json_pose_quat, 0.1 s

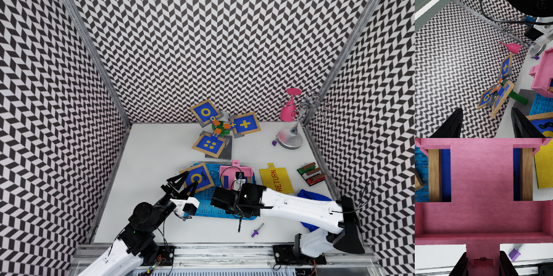R 158 -55 164, 40 -5 -91, -7 -100 3, 32. L 197 125 292, 73 -66 17, -22 -47 -86, 57. Camera -107 58 905, 63 1 -78, -1 -100 -1
{"right": {"position": [0.158, -0.055, 0.164], "rotation": [0.021, 0.978, -0.030, 0.206], "gripper": 0.032}, "left": {"position": [0.197, 0.125, 0.292], "rotation": [0.120, -0.402, 0.503, -0.756], "gripper": 0.057}}

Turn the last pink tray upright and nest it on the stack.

{"right": {"position": [0.157, -0.054, 0.162], "rotation": [0.019, 0.978, -0.030, 0.205], "gripper": 0.000}, "left": {"position": [0.198, 0.125, 0.292], "gripper": 0.058}}
